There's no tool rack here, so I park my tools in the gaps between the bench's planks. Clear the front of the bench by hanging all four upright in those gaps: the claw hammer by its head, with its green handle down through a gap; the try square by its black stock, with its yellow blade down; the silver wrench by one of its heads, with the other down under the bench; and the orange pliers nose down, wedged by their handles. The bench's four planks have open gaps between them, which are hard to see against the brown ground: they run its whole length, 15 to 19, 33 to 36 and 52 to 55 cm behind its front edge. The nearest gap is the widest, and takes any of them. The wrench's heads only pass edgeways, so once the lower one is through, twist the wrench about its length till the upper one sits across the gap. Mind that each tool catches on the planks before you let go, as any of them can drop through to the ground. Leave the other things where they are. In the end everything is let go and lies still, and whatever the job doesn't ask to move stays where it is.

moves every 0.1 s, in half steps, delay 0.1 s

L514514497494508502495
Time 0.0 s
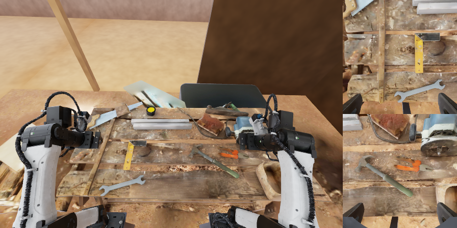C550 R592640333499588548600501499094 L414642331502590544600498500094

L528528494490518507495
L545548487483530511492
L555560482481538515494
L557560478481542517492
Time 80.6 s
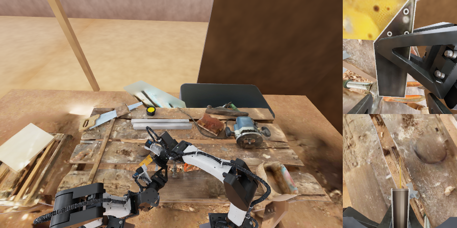C550 R482688329443582509539517591014 L495688317539520590541409503068

R481512489493506492490 L466506446495498510500
R475518490493514484490 L464512450495498514500
R471520494492522478490 L460522447494498523500
R462522499492530475490 L459512435496506524500
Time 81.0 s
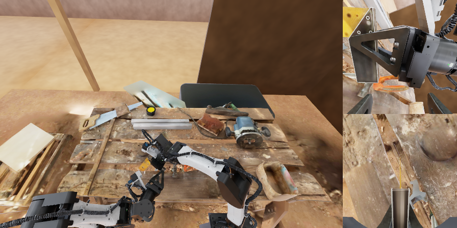C550 R479693326448585506542519589014 L493679307540516590534406502068

R464532499492534471490 L457502435498508526500
R474540496492538467490 L454492443502512528500
R482544497491542463490 L454488447504516530500
R490544499493542460490 L447484458506518532500
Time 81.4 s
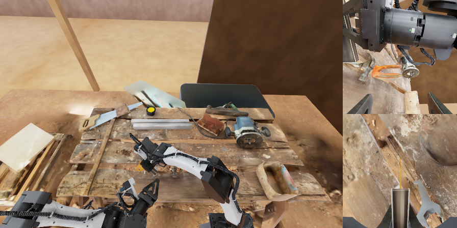C550 R469699325460591508555517582014 L488672296546516587532405500068

R498542498495542460490 L443482464507522536500
R508538497497540462490 L434486479507522540500
R518536495497538464490 L427488491505524542500
R524526498500530468490 L420502508503522546500
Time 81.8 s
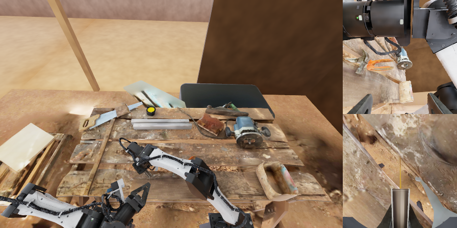C550 R463707324476597510570510571014 L479661291555514582530405496068

R528520498500524472490 L419514516502520548500
R528512498500520476490 L431530513500522552500
R528506498501514482490 L429534517498516552500
R526500498503510486490 L431534515494514549500
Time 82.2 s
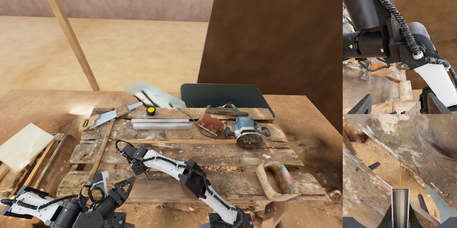C550 R463711324485598511577504563014 L465654295557517580534406496068

R524498498503506488490 L454536503493516543500
R522496498503504490490 L468534496491516537500
R522496498501504490490 L481530489490518531500
R520496499501502490490 L481518493490514523500
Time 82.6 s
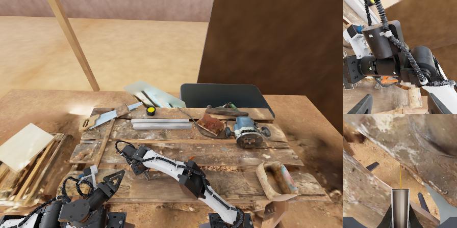C550 R464711324487598512579503562014 L453654300549524584543410500068

R518496499501502492490 L490506495491512517500
R512496499 L510500495493518513500
R506496500 L524498498495520508500
R502504500 L529494510496520506500
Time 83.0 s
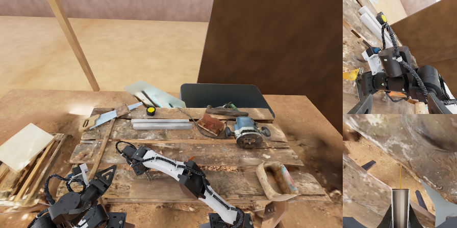C550 R466711324491599512579499561014 L443652304536526590547412507068

R500514500 L532486524500518504500
R498522500 L523484540502512500500
R500532500 L524482548506514498500
R500540498 L518492557506516496500
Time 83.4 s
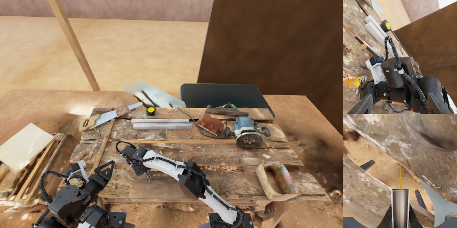C550 R467712324492599513580498561014 L441651308529527592548413510068

R498540498 L517506561504518496500
R494532498 L522518549502520496500
R494528498 L525522538500524496500
R494528498 L522522530502524494500
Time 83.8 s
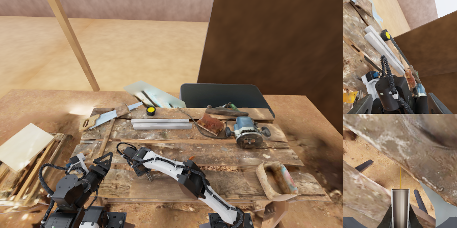C550 R467714324494599513580497561014 L438650317526524594546412510068

R494528498 L514524531500520494500
R494528498 L516530527496520494500
R494526498 L524524520496522496500
R494526498 L521524516496520496500
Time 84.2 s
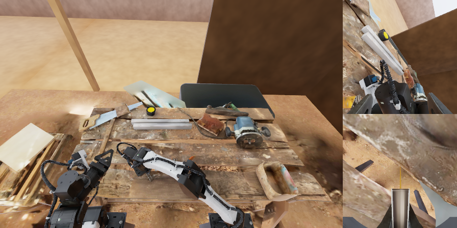C550 R467714324493599513580497561014 L437652321528522593545411508068

R494526498 L517526515496518494500
R494526498 L513530515496518494500
R494526498 L511534515494518494500
R494526498 L515532513494518494500
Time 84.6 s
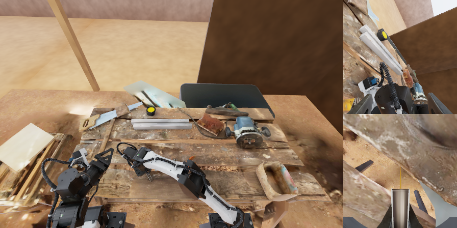C550 R467714324493599513580497561014 L436653323530521593544410506068

R494526498 L519526509494518494500
R494526498 L520522505496518494500
R494526498 L518522503496516496500
R494526498 L518524503494514496500
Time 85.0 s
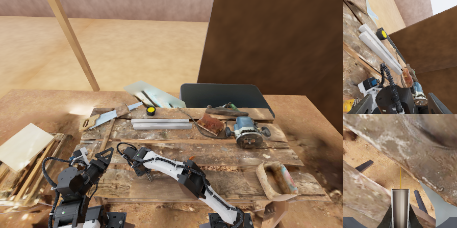C550 R467714324493599513580497561014 L436654324531521593543410505068

R494526498 L518524503492514497500
R494526498 L518524501492514497500
R494526498 L516522501494512496500
R494526498 L512514499496508498500
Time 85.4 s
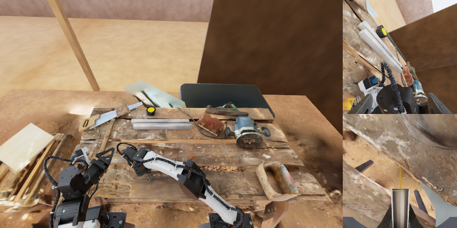C550 R467714324493599513580497561014 L437656324534522591543410506068

R494526498 L508504499
R494526498 L504498500
R494526498
R494526498
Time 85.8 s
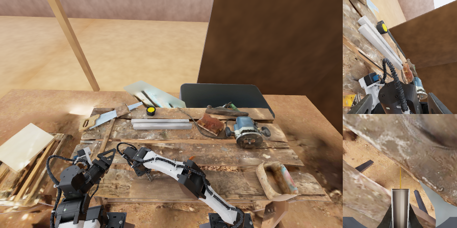C550 R467714324493599513580497561014 L438657324537523590542410506068

R494526498
R498514498498500502533
R502502500498500502533
R502502500498500502524
hold
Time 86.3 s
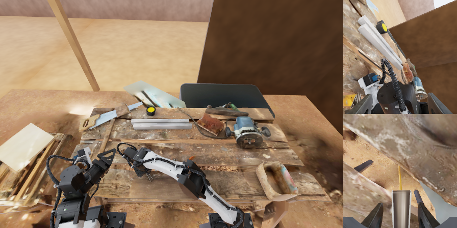C550 R468715324493599513580497561045 L438657324537523590542410506068

R502468498
R504438494
R503402492
R503368492
R515368491500494506500
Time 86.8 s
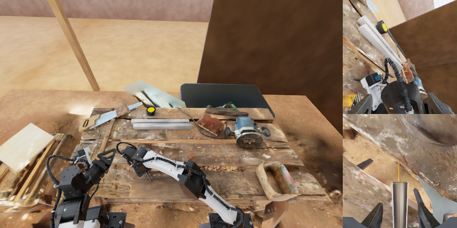C550 R468710324494599513580497560045 L438657324537523590542410506068

R535384487498490502500
R568416493496482500517
R583432504496476502517
R593440513497474508524
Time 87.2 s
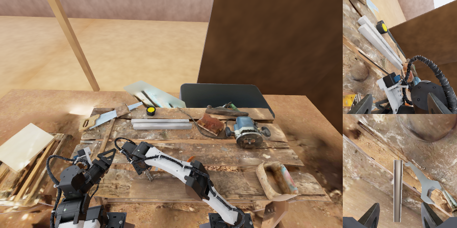C550 R472697322494599513577496564058 L438657324537523590542410506068

R582440530501474520517
R562444532502474524508
R552444528504472528517
R550446524504470530516
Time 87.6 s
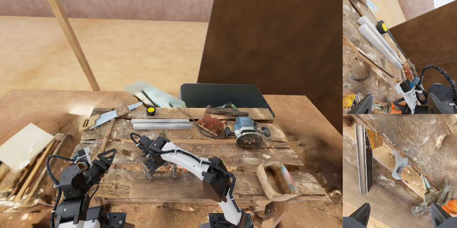C550 R489692325494599510572497569082 L438657324537523590542410506068

R560448520504468530508
R537454517504476528500
R535452517508474529500
R541454513508472529500
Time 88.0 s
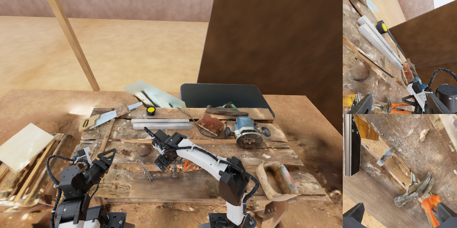C550 R500688328486599509566502575094 L438657324537523590542410506068

R559454510508470529500
R539454515508476527500
R539452513512474529500
R543458507512468531500
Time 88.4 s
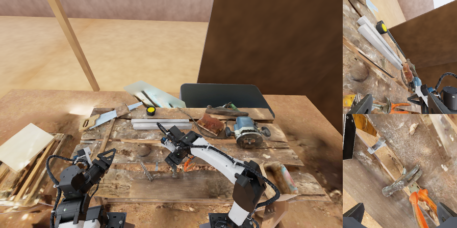C550 R511684330478597510560505580094 L438657324537523590542410506068

R560462502512466531500
R571456509517464535500
R567456507521460539500
R550460502519460535500
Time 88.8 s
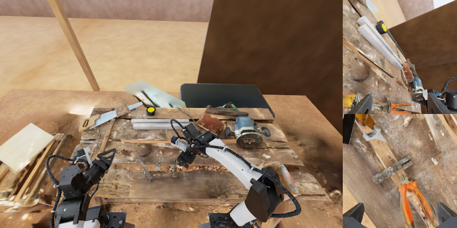C550 R524682331469595510551508586094 L438657324537523590542410506068

R548468498521456537500
R550472496523452538500
R533478492518460533500
R529480492523460536500
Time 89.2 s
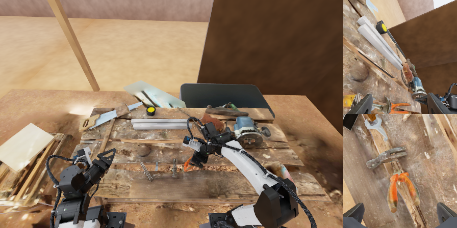C550 R537681332457590510539509592094 L438657324537523590542410506068

R529486488523456538500
R537500487521456545500
R533504492521458547500
R509500487517464539500
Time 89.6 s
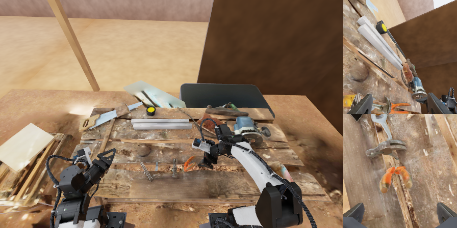C550 R546683332446584508526507596094 L438657324537523590542410506068

R493508486513468537500
R487516485506474534500
R489520485504480532500
R491518491504484530500
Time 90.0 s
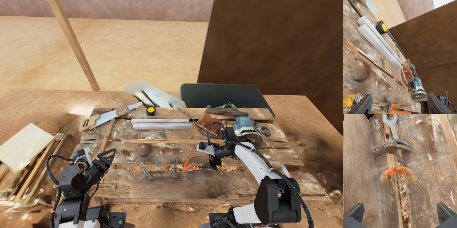C550 R548686330436577504513506599094 L438657324537523590542410506068

R488504497506488526500
R484498499508492522500
R480498499505494520500
R476500498505496518500
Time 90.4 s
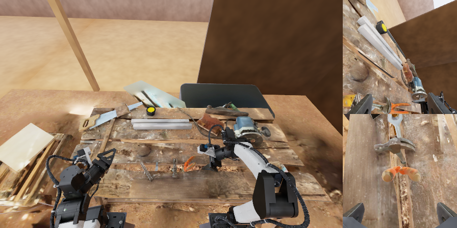C550 R548689330433574501508506599094 L438657324537523590542410506068

R474500500503496518500
R472502498503498518500
R474498498501498516500
R478496496499498516500
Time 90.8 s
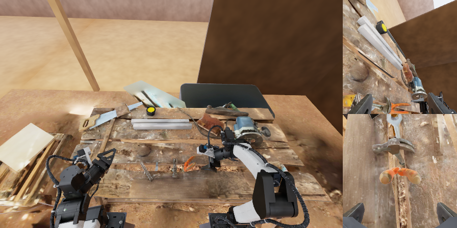C550 R547691330432573502507504600094 L438657324537523590542410506068

R482492497499500516500
R484492497499500516500
R484492495499500516500
R484492495497498516500
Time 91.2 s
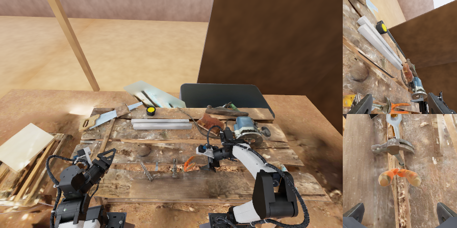C550 R546691330432573502507503600094 L438657324537523590542410506068

R486490495497498514500
R490490497499498510500
R494492498500500506500
R498496498
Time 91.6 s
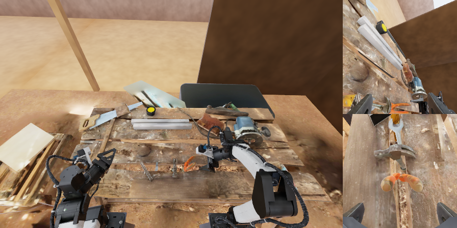C550 R544690330428569501507505600094 L438657324537523590542410506068

hold
hold
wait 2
R486516503502498500500
R470534506
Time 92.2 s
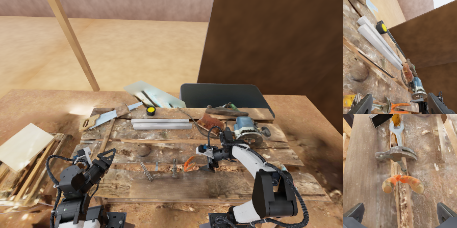C550 R544690329427568501507505600094 L438657324537523590542410506068

R454546507500496502500
R449552510
R455546513
R461538515
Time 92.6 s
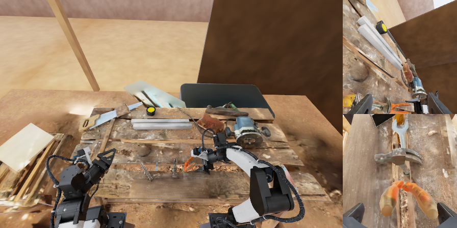C550 R537697328427568498503506600094 L438657324537523590542410506068

R475522518
R487514517
R495508514
R499508508
